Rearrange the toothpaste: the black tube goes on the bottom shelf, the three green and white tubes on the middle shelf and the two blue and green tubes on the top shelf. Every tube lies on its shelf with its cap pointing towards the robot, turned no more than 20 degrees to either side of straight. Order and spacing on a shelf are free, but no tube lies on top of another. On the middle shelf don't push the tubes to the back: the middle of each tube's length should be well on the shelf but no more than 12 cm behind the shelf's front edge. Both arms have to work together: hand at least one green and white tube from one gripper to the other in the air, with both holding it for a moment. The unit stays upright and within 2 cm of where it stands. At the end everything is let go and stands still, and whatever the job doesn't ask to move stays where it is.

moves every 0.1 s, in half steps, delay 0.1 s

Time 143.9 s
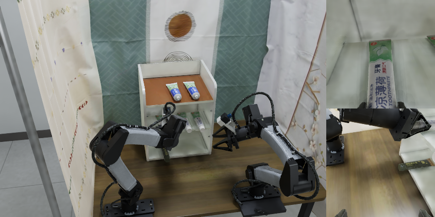C533 R551710509409541510511500599071 L500715545485533593599506513049

L508500503
L506502501
L504502500
L492502473496496504500
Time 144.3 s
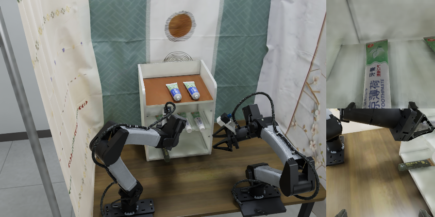C533 R551710509409541510511500599071 L501715545487533593599507511050

L479502444493490507500
L475498442493488507500
L477488446497488506500
L476484456502486504500
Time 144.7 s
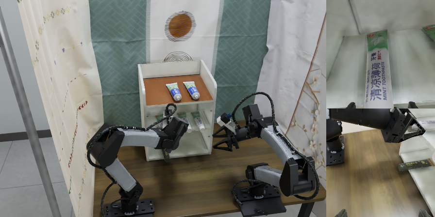C533 R551710509409541510511500599071 L500715538486536592599509512050

L499478446493502505500
L518470435483516507500
L515470449486514505500
L511462471478518502500
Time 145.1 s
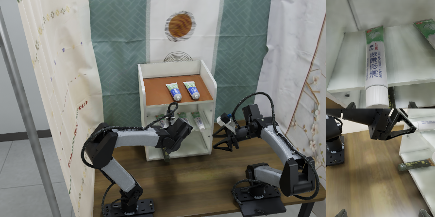C533 R551710509409541510511500599071 L505710531492539592599509505050

L509460487470522501500
L508450497466528499500
L500446500464532499500
L487462493462538501520
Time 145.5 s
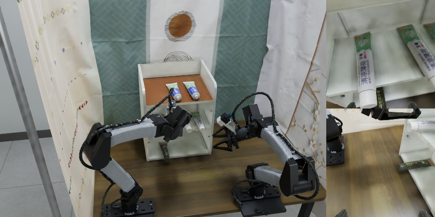C533 R551710509409541510511500599071 L506700532502550587600505495050

L481470484460544502520
L467472469468548499510
L456468458474552496500
L470482457482542496500
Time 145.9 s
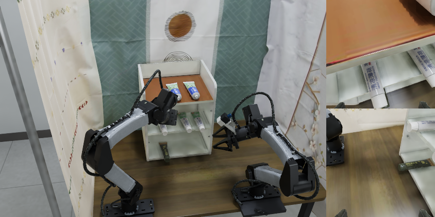C533 R551710509409541510511500599071 L497692532518561577598499478069

L470488451496542496500
L469500447505542494500
L468508457504532496500
L468520455512528495500
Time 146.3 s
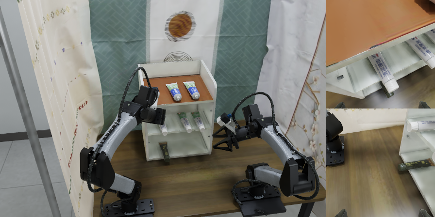C533 R551710509409541510511500599071 L488689527527558577595497469069

L476536456514532495500
L477550466510524497500
L474540474510514497500
L478534480512506497500
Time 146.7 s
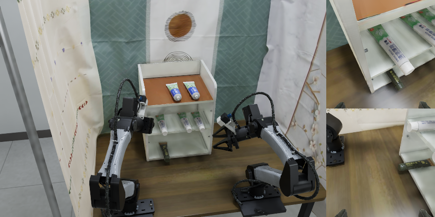C533 R551710509409541510511500599071 L481695522533553578593497463069

L477534486508500497500
L489526487506504497500
L503516490508510497500
L505514490508510497500
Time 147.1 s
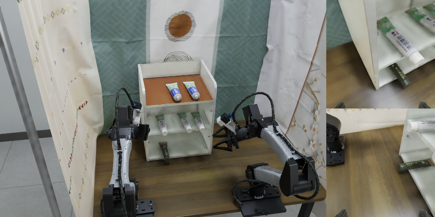C533 R551710509409541510511500599071 L476700520530551581594498466069

L505516490508510497500
L507514491508510497500
L507516491508510499500
L507516491508510499500
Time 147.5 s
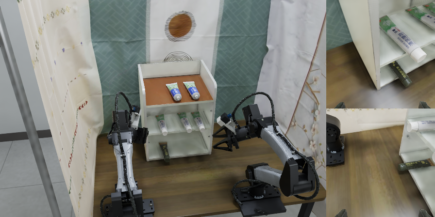C533 R551710509409541510511500599071 L475703518531548582594499465069

L505516490508510497500
L505518492508510497500
L507518491508510497500
L509518491508510497500
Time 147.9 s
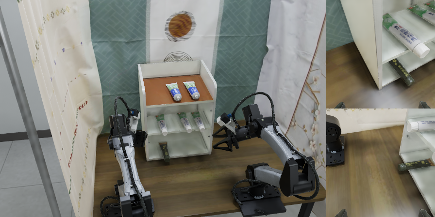C533 R551710509409541510511500599071 L473706517532546583594500465069

L507516491508508497500
L507516493508508497500
L507516493506508497500
L507516495506506499500
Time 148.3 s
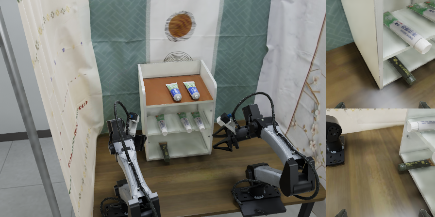C533 R551710509409541510511500599071 L472708517532543584594500465069

L507516495506506499500
L508512495506506499500
L508508497504506496500
L508504497502506496500
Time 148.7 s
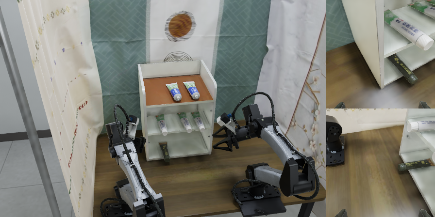C533 R551710509409541510511500599071 L472709516532542585594501465069

L508504499502506496500
L508504499500506496500
L510506497500506496500
L508506499
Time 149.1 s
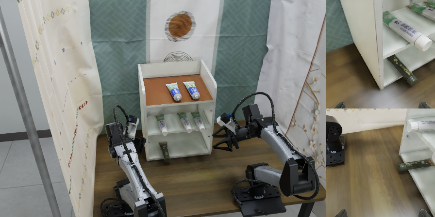C533 R551710509409541510511500599071 L472709516534541585593501463069

L504504498
hold
hold
hold
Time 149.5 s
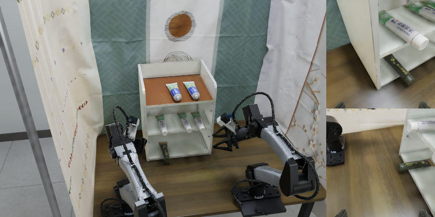C533 R551710509409541510511500599071 L473710516535541584592499462069

hold
hold
hold
hold
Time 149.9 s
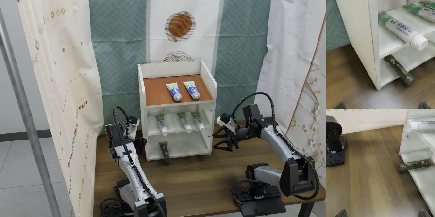C533 R551710509409541510511500599071 L473710516535541584592500462069

hold
hold
hold
hold
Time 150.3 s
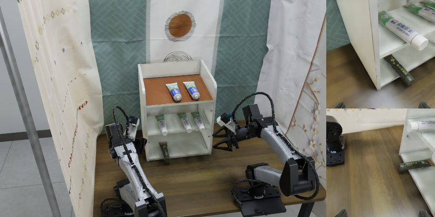C533 R551710509409541510511500599071 L473710516535541584592500462069

hold
hold
hold
hold
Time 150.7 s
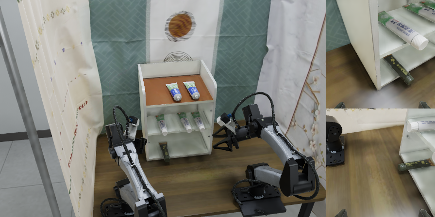C533 R551710509409541510511500599071 L473710516535541584592500462069

done
